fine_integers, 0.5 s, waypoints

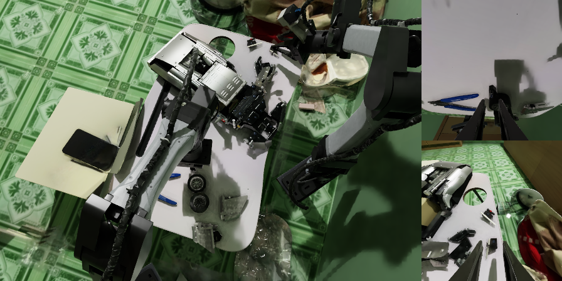R 348 -412 50, 69 41 -59, 49 -87 -2, 33. L 192 -22 41, -16 12 -98, -62 -79 0, 23. Camera 59 5 799, 20 -13 -97, -54 -84 0
34761,-41242,4966,-25194,-6458,-12641,3337,19242,-2226,4067,-28962,10037,2983,2315

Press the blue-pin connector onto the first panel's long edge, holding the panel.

34762,-41223,4981,-25189,-6459,-12644,3343,19242,-2090,2253,-28763,10518,2835,2238
